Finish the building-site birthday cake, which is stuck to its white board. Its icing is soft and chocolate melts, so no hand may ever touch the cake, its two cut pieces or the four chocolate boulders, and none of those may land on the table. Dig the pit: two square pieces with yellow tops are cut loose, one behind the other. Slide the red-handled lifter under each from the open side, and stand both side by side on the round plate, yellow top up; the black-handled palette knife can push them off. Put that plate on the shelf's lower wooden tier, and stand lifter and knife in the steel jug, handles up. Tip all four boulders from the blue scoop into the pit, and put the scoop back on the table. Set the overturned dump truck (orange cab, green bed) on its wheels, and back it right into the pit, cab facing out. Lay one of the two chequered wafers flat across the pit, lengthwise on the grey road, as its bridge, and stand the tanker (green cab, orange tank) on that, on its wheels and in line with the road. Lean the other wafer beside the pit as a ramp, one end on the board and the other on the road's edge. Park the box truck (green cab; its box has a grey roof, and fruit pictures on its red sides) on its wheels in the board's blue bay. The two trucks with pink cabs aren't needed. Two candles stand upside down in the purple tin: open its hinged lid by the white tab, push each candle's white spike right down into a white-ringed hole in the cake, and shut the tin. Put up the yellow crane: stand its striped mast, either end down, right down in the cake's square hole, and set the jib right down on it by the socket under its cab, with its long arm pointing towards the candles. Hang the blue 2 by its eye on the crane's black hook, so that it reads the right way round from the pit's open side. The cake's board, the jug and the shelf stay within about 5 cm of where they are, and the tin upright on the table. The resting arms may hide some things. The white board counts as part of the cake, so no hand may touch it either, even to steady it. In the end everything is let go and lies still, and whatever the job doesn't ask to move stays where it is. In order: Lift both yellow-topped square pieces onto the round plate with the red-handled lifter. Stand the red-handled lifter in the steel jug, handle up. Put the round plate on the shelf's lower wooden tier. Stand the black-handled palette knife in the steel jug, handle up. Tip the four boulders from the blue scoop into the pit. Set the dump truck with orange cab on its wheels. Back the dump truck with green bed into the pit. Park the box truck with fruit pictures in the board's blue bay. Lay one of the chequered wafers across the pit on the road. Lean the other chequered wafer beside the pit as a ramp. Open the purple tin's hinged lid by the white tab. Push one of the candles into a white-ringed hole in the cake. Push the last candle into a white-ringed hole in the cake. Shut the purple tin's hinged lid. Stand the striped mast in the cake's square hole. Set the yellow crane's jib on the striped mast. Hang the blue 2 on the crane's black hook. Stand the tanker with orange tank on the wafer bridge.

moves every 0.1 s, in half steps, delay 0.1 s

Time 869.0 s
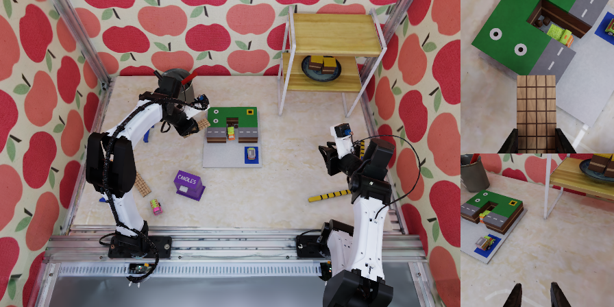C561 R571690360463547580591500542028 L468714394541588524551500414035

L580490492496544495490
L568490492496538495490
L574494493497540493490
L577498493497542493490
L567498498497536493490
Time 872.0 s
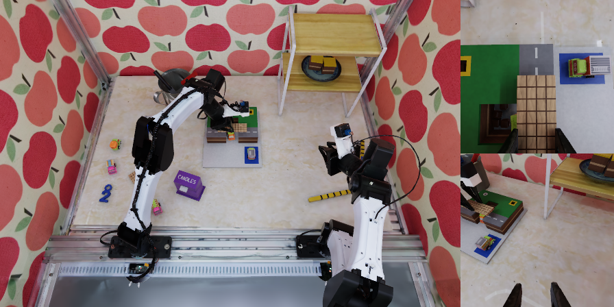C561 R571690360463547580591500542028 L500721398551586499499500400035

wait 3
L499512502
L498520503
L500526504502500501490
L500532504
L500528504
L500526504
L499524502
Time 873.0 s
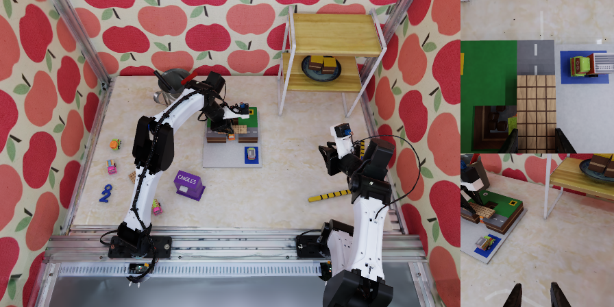C561 R571690360463547580591500542028 L500724398551586499499499400035

L497524501501500503490
L499518502
L500510504
L500506504
L500504504
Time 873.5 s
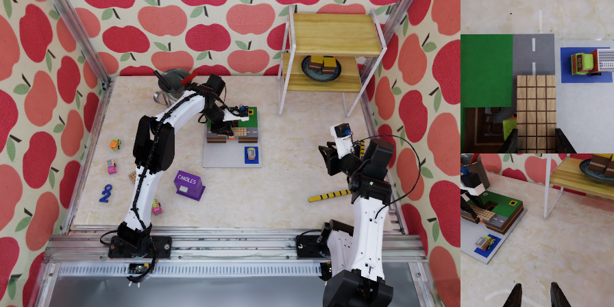C561 R571690360463547580591500542028 L500727398550586498499498400035

L500504504
L500504504
L500504504
L499504502
L497506501
L497506501
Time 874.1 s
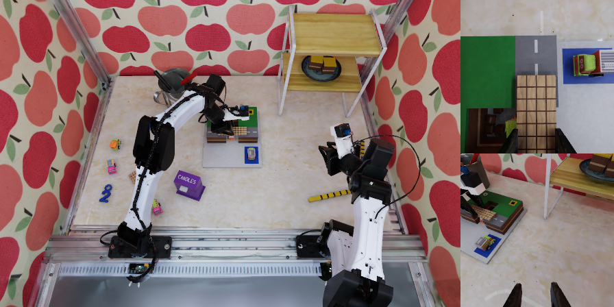C561 R571690360463547580591500542028 L500727399551586499499499400035

L498504499
hold
hold
hold
hold
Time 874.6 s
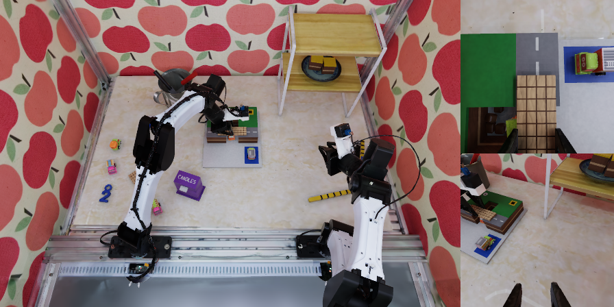C561 R571690360463547580591500542028 L500728399550587499499500400035

L499502497500500500514
L498502499500500500513
L500500500500500500509
L501494503
L501494503
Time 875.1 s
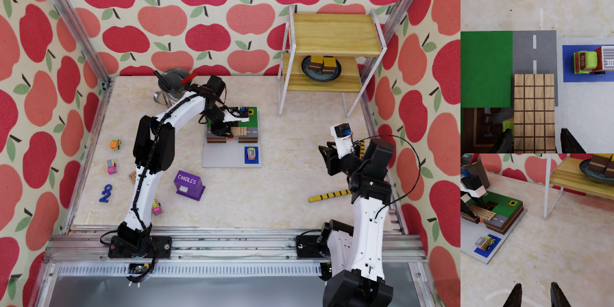C561 R571690360463547580591500542028 L500729398549587499499499400047

L501494503
L493474496497500501500
L484454488493500503500
L479426492
L477406495497498501500
L474404501500492500500
L466412503501486498500
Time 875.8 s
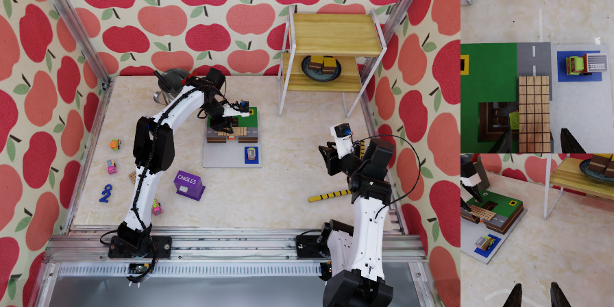C561 R571690360463547580591500542028 L500719398549587498498499400047

L452428502501472498500
L445430502504460498500
L436440490504450498500
L434452486504444498500
L433470483501442498524
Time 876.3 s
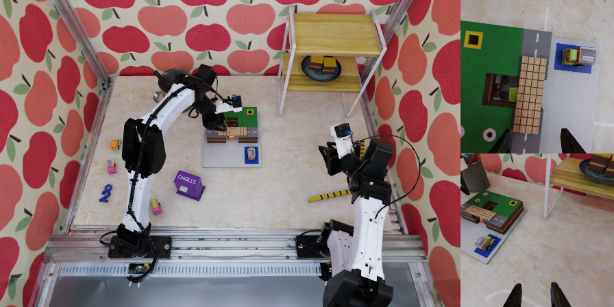C561 R571690360463547580591500542028 L491713395547588503515495401047

L431480486500440500524
L432484489500440500512
L431484486500438500500
L429482485500438500500
L430482484500438500500
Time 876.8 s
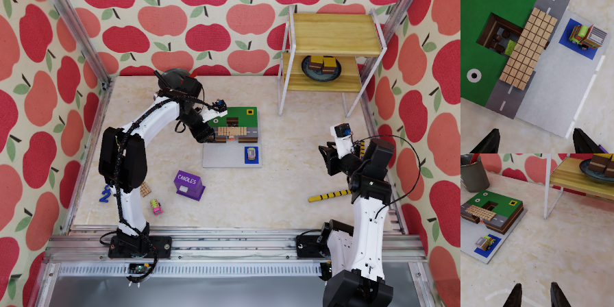C561 R571690360463547580591500542028 L479715387541591512546491412071

L429484483500438500500
L427490477499438502500
L426492476498438503500
L426492476498440503500
L427494477498440503500
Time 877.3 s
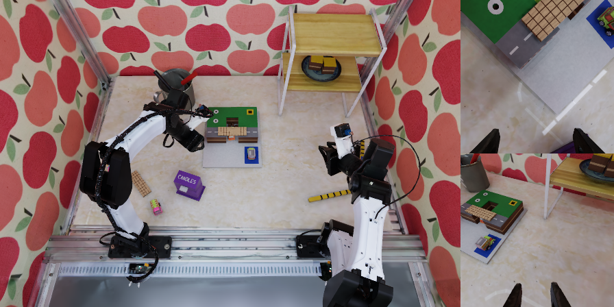C561 R571690360463547580591500542028 L466717379532593519573488433071

L427496474498438503500
L427496474498438503500
L428498473498438503500
L425498473497438505500
L425500469497438505500
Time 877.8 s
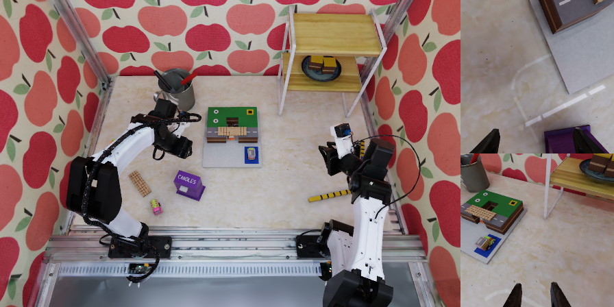C561 R571690360463547580591500542028 L454719372522595523592488461071

L424502468496440507500
L424504463494440506500
L423504461493440508500
L423506458493440508500
L425508455493440508500
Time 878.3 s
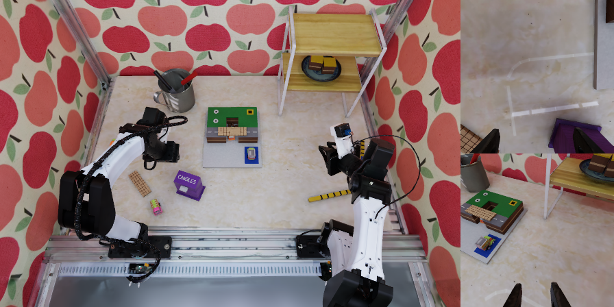C561 R571690360463547580591500542028 L442721366511596524599490494071

L423508453492440509500
L423508453490440508500
L423508453490440508500
L424510452490440508500
L430508453492444509500
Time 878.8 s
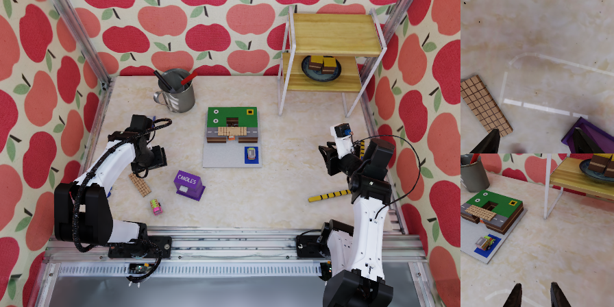C561 R571690360463547580591500542028 L430723359501598521596494528071

L446506462493458508500
L452504467496464507500
L458504470496466507500
L458502470496468507500
L463502473496472507500
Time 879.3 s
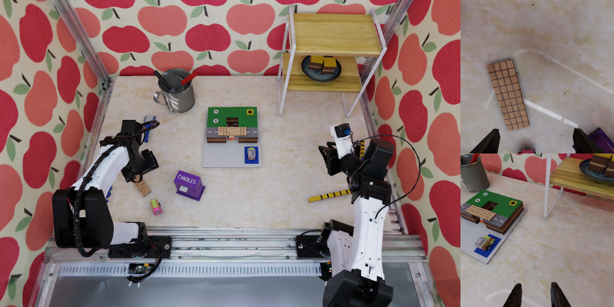C561 R571690360463547580591500542028 L422725354494598517587497549071

L468500476497478505500
L471500475495480504500
L471500475497480505500
L471500475497480505500
L471500475497480505500
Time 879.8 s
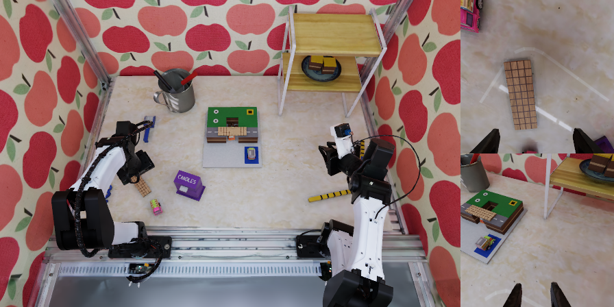C561 R571690360463547580591500542028 L418725353492599515581497558071

L474500477497484505500
L480500479497488505500
L485500482497492505500
L487498483497492505500
L487498483497492505500
L487498483497492505500
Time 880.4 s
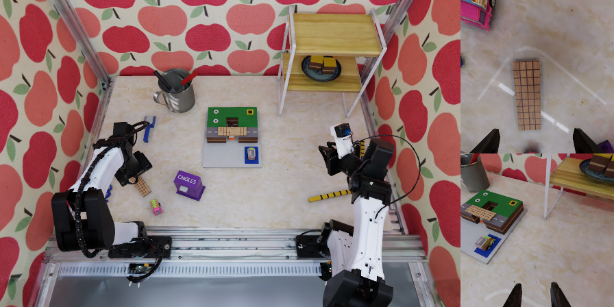C561 R571690360463547580591500542028 L416726352491599514578498562071

L488498486497494505500
L490500489
L494500494
L498502496
hold
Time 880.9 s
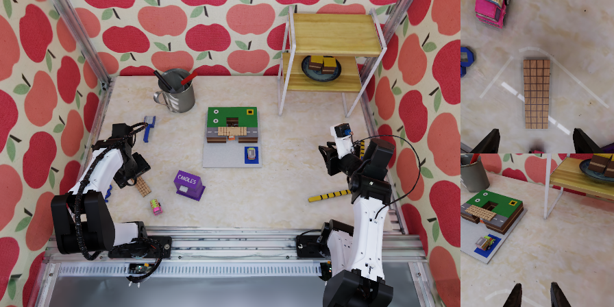C561 R571690360463547580591500542028 L414725350488599513576501564071

hold
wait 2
L498526511504502500500
L497546517507502500500
L494556525509502501500
L495552527507504500500
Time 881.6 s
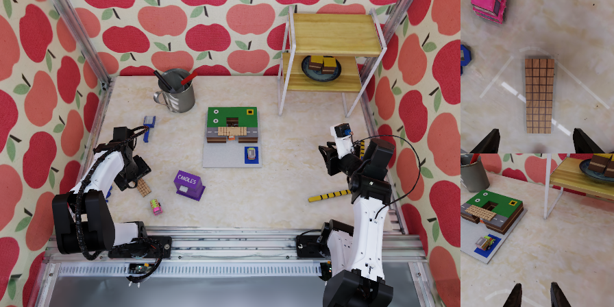C561 R571690360463547580591500542028 L414730349488599512576501565071

L497542528507504500500
L497536524507504500500
L499530518505504499500
L499526513
L500524512501504498500
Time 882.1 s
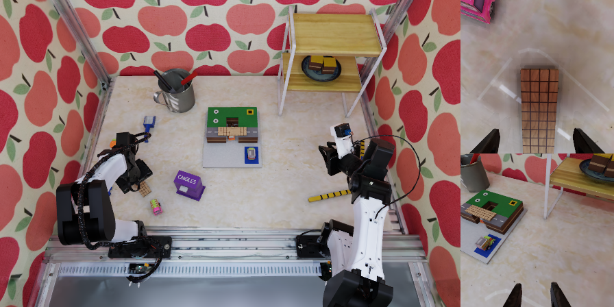C561 R571690360463547580591500542028 L413737350488598514576500565071

L502522508
L503524507498504499500
L502522504
L502518504
L503512507
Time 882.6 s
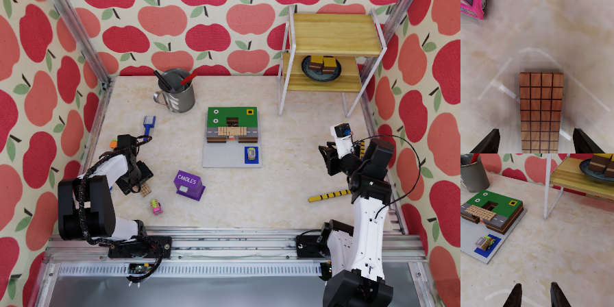C561 R571690360463547580591500542028 L413741350488598513576501565071

L502508508
L502506508
L503508507
L503506507
L502506504
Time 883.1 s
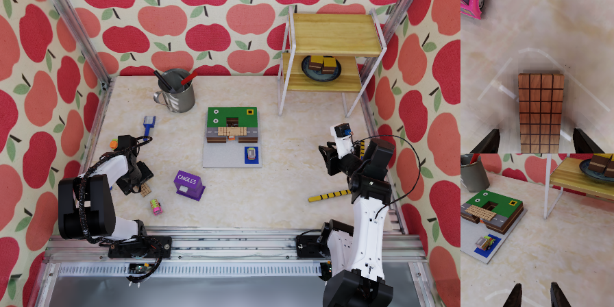C561 R571690360463547580591500542028 L413741350488598513576501565071

L502502504
L502500504
hold
hold
hold
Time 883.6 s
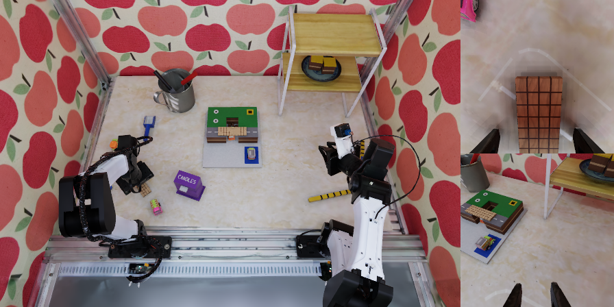C561 R571690360463547580591500542028 L413742351488598513577501564071

hold
L502500501498500499460
L502500501498500499460
L502500501498500499475
L500498500498500499491
L500498500498500499491
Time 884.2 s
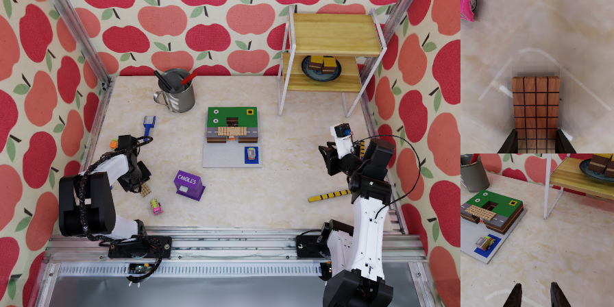C561 R571690360463547580591500542028 L413742351488598513577500564035

L500498500498500499491
hold
hold
hold
hold
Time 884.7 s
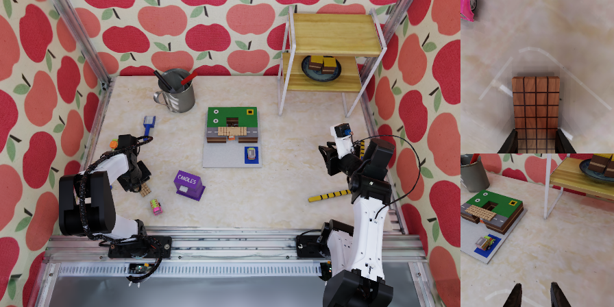C561 R571690360463547580591500542028 L413742351488599513577501564035

L502480492496500500490
L502462485493498500490
L511440497498502503490
L519424511504504505490
L541418536514510508490
L555418552517514510490
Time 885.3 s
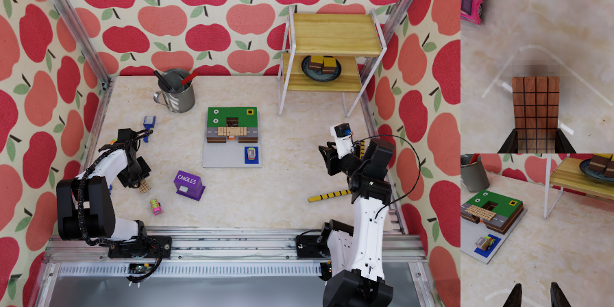C561 R571690360463547580591500542028 L415735351489599511578502562035

L569422563521520512490
L571422568525520513490
L574422575529520513490
L575424580529520513490
L572444574529516513490
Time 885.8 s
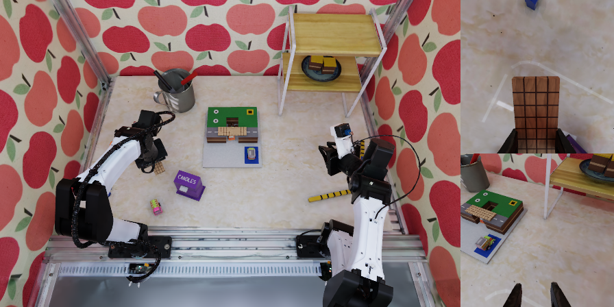C561 R571690360463547580591500542028 L433718365490596528590496544035

L566462565529514510490
L557478556527512509490
L561490553530512509490
L569496556533514508490
L576502553534514506490
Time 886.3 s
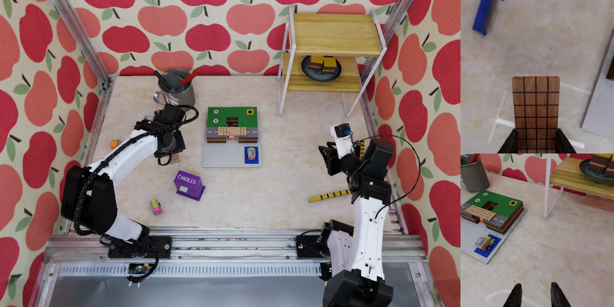C561 R571690360463547580591500542028 L448715374492592539596497529035

L576510548532514505490
L575516545530514504490
L574520540529514506490
L572522536527514505490
L565518535527514505490
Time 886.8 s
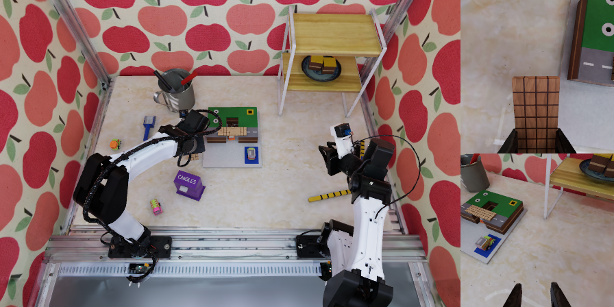C561 R571690360463547580591500542028 L465720379496587549599496514035

L556514531526512504490
L545508530523510505490
L531502526521506503490
L524500522519504504490
L522498518517504503490
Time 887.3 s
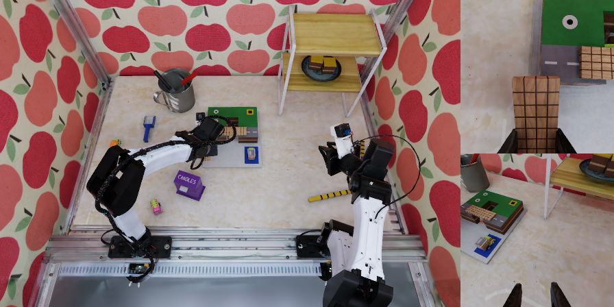C561 R571690360463547580591500542028 L475725381499584555600498504036

L521500515515504502490
L520500514515502502490
L517498515515502502490
L515498514514502504490
L515498514512502503490
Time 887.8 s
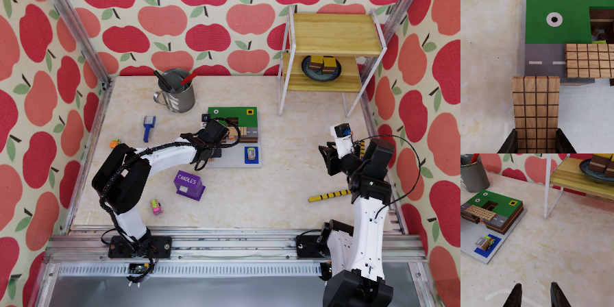C561 R571690360463547580591500542028 L479727381501583556600499500036

L513496513512500503490
L510492515513498501490
L507486516514498499490
L506484518514498499490
L504484516514498499490
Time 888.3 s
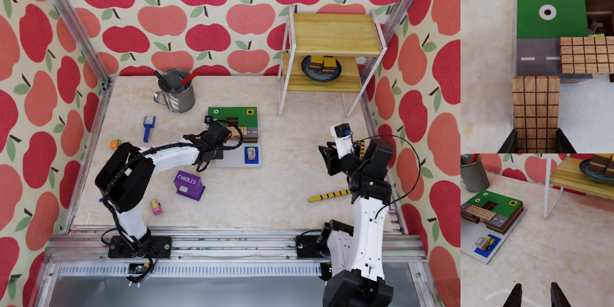C561 R571690360463547580591500542028 L480729381501583556600500498036

L502484515513496498490
L502488513512498500490
L500492507507498500490
L501496503
hold
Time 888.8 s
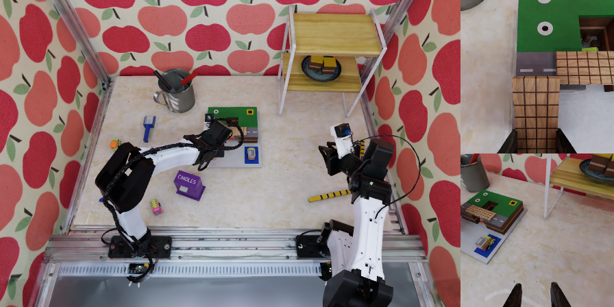C561 R571690360463547580591500542028 L481727383500579561600500499036

L498502496
L498502496
hold
hold
hold
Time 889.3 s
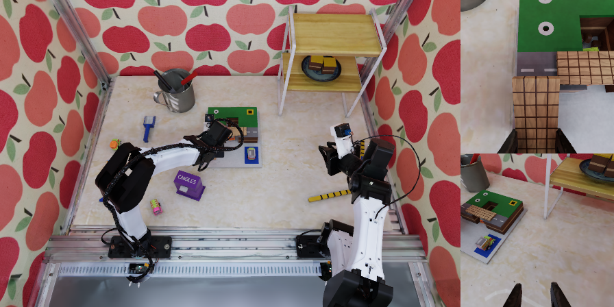C561 R571690360463547580591500542028 L480727383500579561600501499036

L500508500
L499516502
L499522502
L500526504
L500526504
L498528503
L498528503
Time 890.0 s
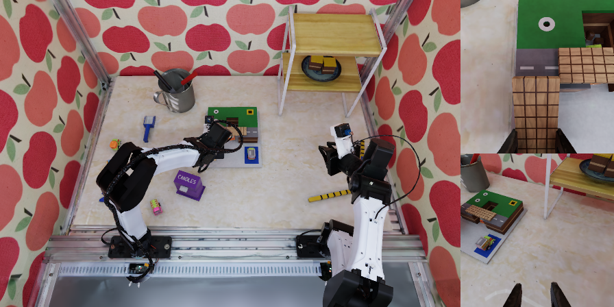C561 R571690360463547580591500542028 L480730383500579562600500499036

L498528503496500500490
L498524503
L499518502
L500514500
L500514500
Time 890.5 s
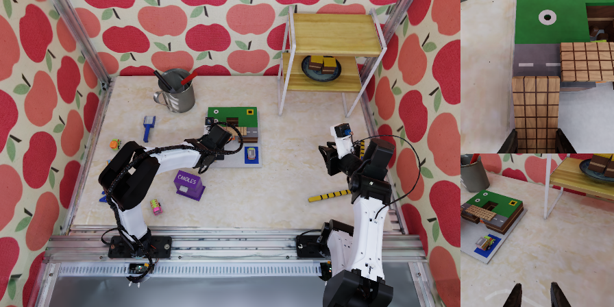C561 R571690360463547580591500542028 L480732383500579561600500499036

L500514500
L500514500
L500514500
L500510500
L500504500
L499500502
hold
